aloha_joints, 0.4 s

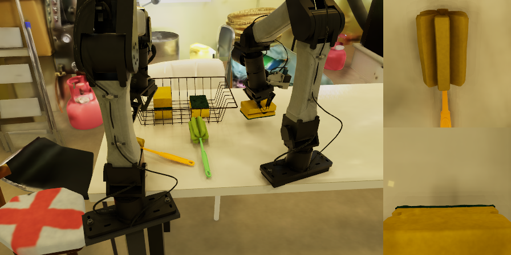R joints -1 93 58 -57 15 95, 261 -276 67, -4 -25 -97, -100 9 1, 54. L joints -22 86 69 -73 -5 -73, 241 147 140, 4 7 -100, 78 -63 -2, 81. Camera -505 286 557, 79 -32 -53, -37 -93 0
[-0.383, 1.499, 1.211, -1.276, -0.080, -1.272, 0.87, -0.014, 1.622, 1.019, -1.001, 0.258, 1.654, 0.59]

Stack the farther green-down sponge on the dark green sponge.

[-0.383, 1.499, 1.211, -1.276, -0.080, -1.272, 0.86, -0.016, 1.597, 1.043, -1.009, 0.256, 1.652, 0.45]
